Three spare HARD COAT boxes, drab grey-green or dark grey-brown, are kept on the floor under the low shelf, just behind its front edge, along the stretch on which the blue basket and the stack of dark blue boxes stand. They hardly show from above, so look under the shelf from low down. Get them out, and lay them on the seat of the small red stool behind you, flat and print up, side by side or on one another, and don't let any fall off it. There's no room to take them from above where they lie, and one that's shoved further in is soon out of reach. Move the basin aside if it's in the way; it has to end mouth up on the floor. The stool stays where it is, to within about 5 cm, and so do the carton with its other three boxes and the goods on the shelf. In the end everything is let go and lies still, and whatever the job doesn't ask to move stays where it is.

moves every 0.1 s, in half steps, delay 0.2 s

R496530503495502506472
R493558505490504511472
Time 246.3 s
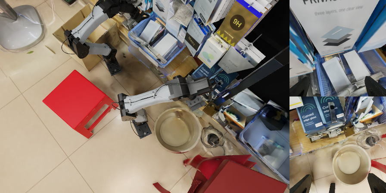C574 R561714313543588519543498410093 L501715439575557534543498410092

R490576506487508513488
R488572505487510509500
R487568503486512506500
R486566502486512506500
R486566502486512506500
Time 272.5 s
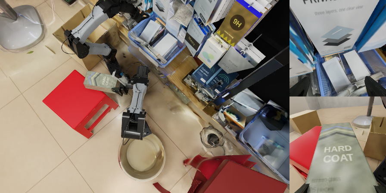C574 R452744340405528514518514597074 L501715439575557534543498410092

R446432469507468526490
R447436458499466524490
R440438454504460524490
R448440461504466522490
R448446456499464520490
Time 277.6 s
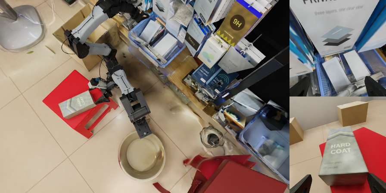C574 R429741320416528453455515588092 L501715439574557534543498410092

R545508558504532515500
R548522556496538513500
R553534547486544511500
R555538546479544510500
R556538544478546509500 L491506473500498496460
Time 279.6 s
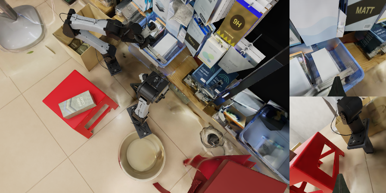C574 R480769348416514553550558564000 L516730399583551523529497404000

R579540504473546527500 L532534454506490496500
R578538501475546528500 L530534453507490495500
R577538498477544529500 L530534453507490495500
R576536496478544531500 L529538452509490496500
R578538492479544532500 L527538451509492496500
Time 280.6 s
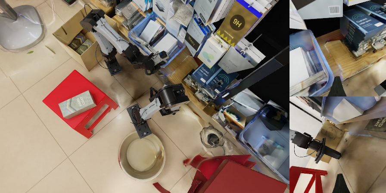C574 R512786348457517589556582512000 L531748372584548526528505404000

R581534476488538537500 L528532449506492487500
R581534473488538537500 L525538454506490487500
R586536471491536531500 L519548462508490488500
R585536469490536533500 L517554471508490488500
R582536465490534533500 L512562481507490490500
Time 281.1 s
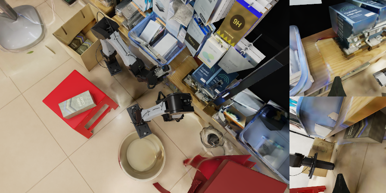C574 R527794343479519596545589492000 L537760360585544529529508404000

R581536463492534534500 L505566489509488491500
R582538461493534532500 L499572497508488493500
R582538461493534532500 L496576503508488493500
R581536458493534532500 L493578510510490494500
R581536455494536535500 L487584516511490496500
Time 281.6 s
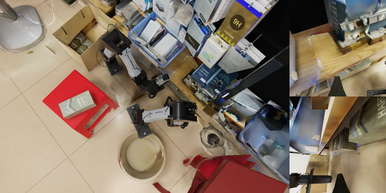C574 R543801337499522597530593479000 L539775355586539533532509406000

R580538453494536535500 L482588522512490499500
R578538452495536536500 L479588523512490499500
R578538452496536534500 L479586523511490496500
R580538453497536532500 L479584525511492496500
R581538454499538533500 L478584527513492497500
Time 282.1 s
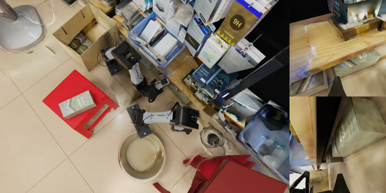C574 R557807329515528595513595470000 L539791356585537537536510407000

R581540455499538533500 L477582529513492497500
R556530468501528530500 L482554522510494498500
R544522484504522524500 L488544519509494496500
R540516496504516513500 L497536514506494492500
R539514502505514512500 L497544519510494494500
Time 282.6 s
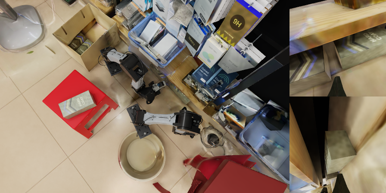C574 R571814322529533590494594467000 L535808360584535541538514409000

R530514504505510512500 L496534518513496497500
R523510512506506510500 L506518519513496497500
R521508513506504505500 L515510519512496495500
R520506514505504503500 L517508520512496495500
R517506511504504504500 L513512527514494498500
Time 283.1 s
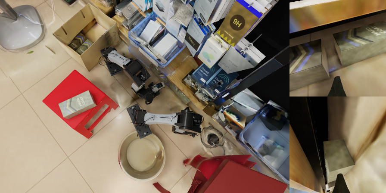C574 R576816323535532588488595470000 L536815361586531540539510409000

R514506507504504506500 L510510525515494501500
R514504503 L511506523514494498500
R513504500 L512504524513494497500
R513504500 L513506527513494497500
R513504500 L510506525513494500500
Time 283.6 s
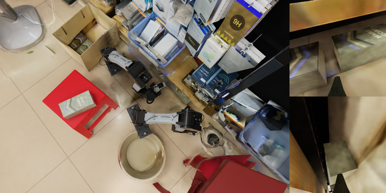C574 R577816325535531588486595472000 L538816362587527541539510409000

R512504499 L504506520513494502500
R512504499 L501504516511496501500
R512504499 L501502516509496500500
R512504499 L498504517508494502500
R512504499 L498504517508494502500
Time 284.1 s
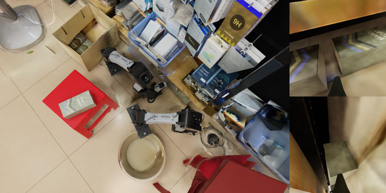C574 R577816325535531588485595473000 L540817363588525541540512409000

R512504499 L498504517506494501500
R509502500 L498504517506494501500
R507500499 L498504517506494501500
L498504517506494501500
L498504517506494501500
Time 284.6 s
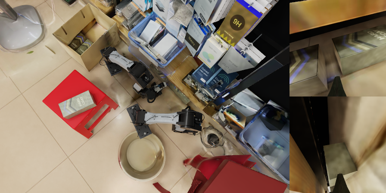C574 R578817325536531588486595472000 L540817363588524541539513409000

L499502515506494501500
L500502509
L500500504
hold
hold
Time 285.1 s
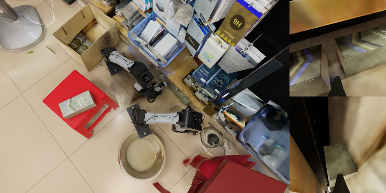C574 R579817325536531588486595472000 L540817365587524544541515410000

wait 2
R504500511503496499500 L509500504506504501500
R510500521506494496500 L519500507510508503500
R513500531509492496500 L529500510516512504500
R512500535512492499500 L534502504519516507500
R509498536512492504500 L534506499521518508500
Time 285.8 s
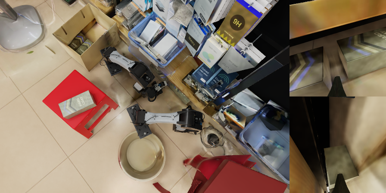C574 R581817326536529589489596473000 L542816367587521545542516411000

R508496533511494505500 L534504495519520507500
R506496528509496504500 L530504493513518506500
R504498522506498505500 L525504490508514506500
R499500520504498506500 L523500485503512504500
R496498518 L520500483501510503500
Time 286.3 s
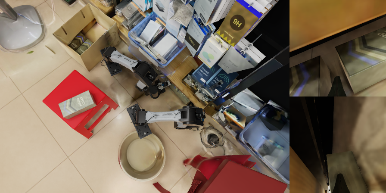C574 R584817332533525591492597477000 L547817369588518543538525411000

R493498519 L521502477499510502500
R486500520 L521502472499508502500
R478504522 L521502471497508501500
R468506524501500507500 L522500466497508501500
R467508521502496510500 L519498467496510500500
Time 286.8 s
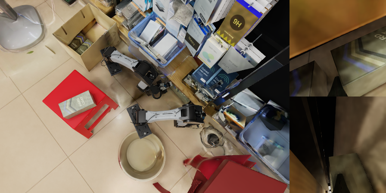C574 R585816336534523591493597478000 L550817368589519542536528411000

R464508518504494511500 L517498466494512499500
R462506517502490510500 L513496464489514499500
R462508517502490510500 L511496461487516498500
R462506514503488508500 L507496459485518499500
R458504512501486507500 L504494457481522502500
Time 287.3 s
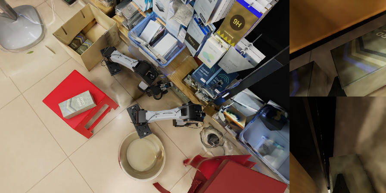C574 R585816336537524590493597477000 L551817369587519545538531413000

R455504509500484509500 L499494453478526504500
R452500507499482506500 L495490448474530507500
R450492506499480502500 L494476441470532505500
R452484503498480499500 L492470436466532505500
R452478498496478496500 L488470429466532505500
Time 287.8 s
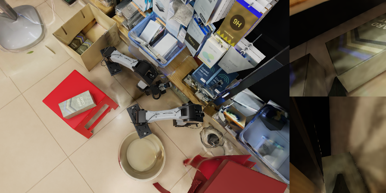C574 R583819336534529589487596474000 L548821368589527538530529409000

R452476494494476495500 L484472420463534506500
R453472492494476490500 L478472411462538508500
R454470488491476487500 L474472404462540510500
R455470487489476486500 L472472399463542511500
R458468486488476483500 L472470394462542512500
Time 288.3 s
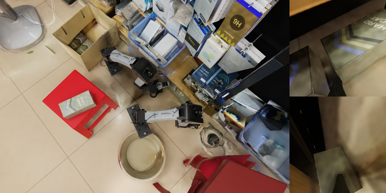C574 R577821334525538589480592467000 L543821366589537528520523405000

R462470486485476481500 L471470392466544514500
R470470480481478479500 L463474412471538517500
R479474476479480479500 L462480425478534518500
R480478472479482480500 L461478427480534517500
R485482472478484482500 L466476429481532515500
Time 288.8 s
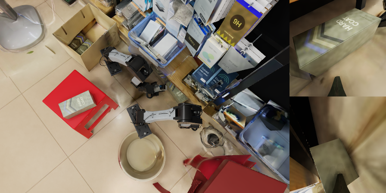C574 R567819330510549587480586454000 L536820354586551503497511401000

R487484473478486482500 L468476435484530514500
R494484477479490483500 L472476444486526511500
R494486477482492487500 L475476447487524509500
R501486476489494490500 L476478459488518505500
R510486476493496492500 L479478467489514504500
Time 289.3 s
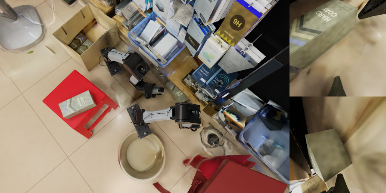C574 R563819327504559581488580442000 L530820347580560489482506402000

R527484473495500488500 L474478476490512502500
R542482474496502485500 L471474483489510499500
R543482472497508487500 L470472485489510499500
R538484472498512490500 L471472486489508499500
R528482467501520494500 L479476485490512502540
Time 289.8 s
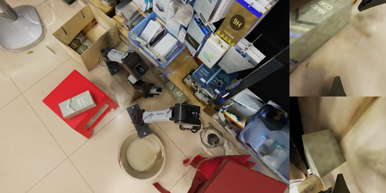C574 R564819323504563578489578438000 L526821348577562486478506403000

R527480464501526494500 L486480484489516504540
R515480470501524498500 L492478480489516504540
R501478476502522501500 L495480479489516504540
R502478479501520498500 L497478483491514504540
R501476476501520498500 L497482487493514505524
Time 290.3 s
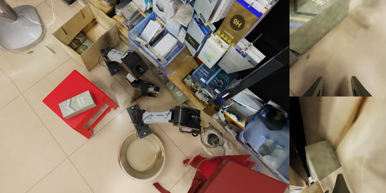C574 R569819318515563576484578439000 L522821349574565483474505404058

R500476478500518500500 L497480487494514504508
R500476478500518500500 L496484489493516505500
R500476478501518498500 L493486492495516506500
R499478479501516498500 L495484488495516506500
R500480487501512498500 L495480484494514504500
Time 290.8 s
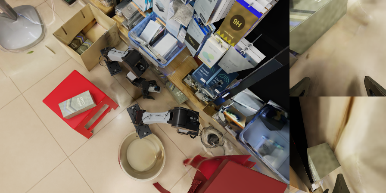C574 R568818315523563574477578441000 L521822350571568480469504405091

R503482490501506498500 L499478479491510500500
R502482492 L498478481492508498500
R502482492 L499478484492506498500
R504482493 L499478484492506498500
R504482493 L499478484492506498500
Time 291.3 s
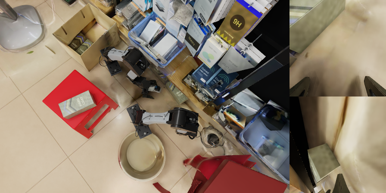C574 R568817314525563573474578442000 L521822351568570478466503406091

R504482493 L499478484492506498500
R504482493 L499478484492506498500
R504482493 L501482485492506498500
R501484494 L502488487494504499500
R496490498 L501494494
R496496500 L500496496
R495498502 L502496496
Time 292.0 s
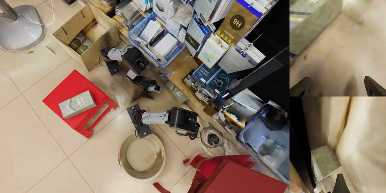C574 R569816313527563573475578442000 L521820349568569475464501407091

R496498500 L501496498
R496498500 L501496498
R496498500 L501496498
R497498501 L501496498
R496498503 L501496498
L501496498
L503496499
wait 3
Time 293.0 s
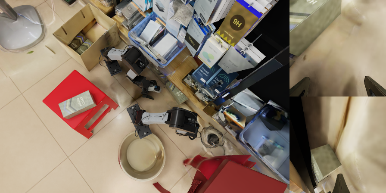C574 R569816313527563573474578443000 L521820349568569474464501407091

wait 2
R495488493492500494500 L508498506503490495460
R489478486483498489500 L514498512505480489460
R491466473471498481500 L524498519506466483460
R494464459462498477500 L531500527509456478460
R494464450456498476500 L529504530510450476460
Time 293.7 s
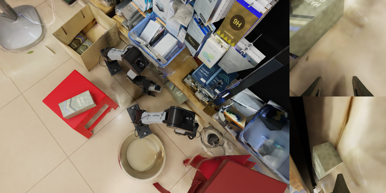C574 R567812313529564571477577440000 L522819350571567477468502405046

R495466444454498477500 L522512540512446477479
R498468441451498478500 L520510546511444474500
R499468439451498478500 L519510547511444474500
R497466438451498478500 L515508550512444472500
R496466437453498478500 L512506551512446472500
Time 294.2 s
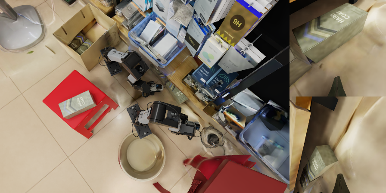C574 R567801304541573554489563423000 L529817353584555500495508400000

R496482453464498487500 L502510541512460481500
R496486458467498490500 L498510539512462481500
R492488462469498491500 L496510534512464481500
R493484461470500489500 L495512531512466481500
R496492469476500495500 L491512527509476487500
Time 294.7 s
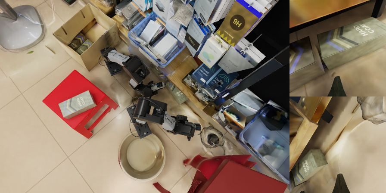C574 R567793296551577537497545411000 L534816359588541524522510403000

R493498474479500498500 L494512526509476487500
R492500476480500499500 L495514524511478487500
R495496475481500497500 L496514522511478487500
R494496477484500496500 L494516526513478488500
R494500481487500500500 L493514523511480492500
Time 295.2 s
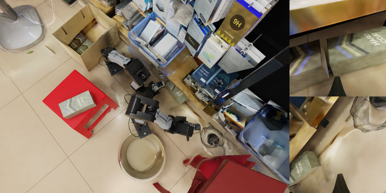C574 R567789292557577528500534406000 L536815362587532537536510407000

R494506486490500502500 L493516523511482492500
R495510488492500503500 L496514522510482489500
R496510489494500504500 L496516522512482490500
R496510491494500504500 L492516521512486495500
R496510491494502504500 L491516518509488496500
